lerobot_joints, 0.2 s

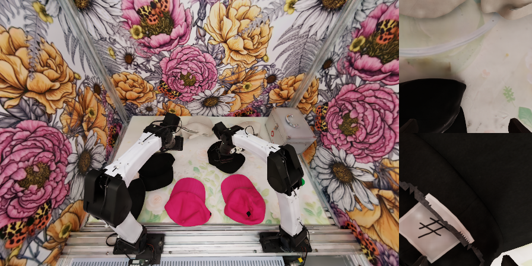R joints 31 124 101 -58 2 109, 390 -74 54, 14 6 -99, -97 -20 -15, 64. L joints -20 98 84 -52 -10 -16, 392 192 163, 45 2 -89, -2 -100 -4, 78. Camera -60 58 795, 64 -1 -76, -1 -100 0
{"right_j1.pos": 31.3, "right_j2.pos": 124.0, "right_j3.pos": 100.6, "right_j4.pos": -57.8, "right_j5.pos": 1.5, "right_j6.pos": 109.2, "right_grip.pos": 69, "left_j1.pos": -20.1, "left_j2.pos": 97.7, "left_j3.pos": 84.3, "left_j4.pos": -52.0, "left_j5.pos": -10.3, "left_j6.pos": -16.2, "left_grip.pos": 84}

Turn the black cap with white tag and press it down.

{"right_j1.pos": 31.4, "right_j2.pos": 124.4, "right_j3.pos": 98.3, "right_j4.pos": -56.2, "right_j5.pos": 1.3, "right_j6.pos": 109.5, "right_grip.pos": 70, "left_j1.pos": -16.2, "left_j2.pos": 89.6, "left_j3.pos": 74.7, "left_j4.pos": -50.3, "left_j5.pos": -10.2, "left_j6.pos": 22.4, "left_grip.pos": 92}
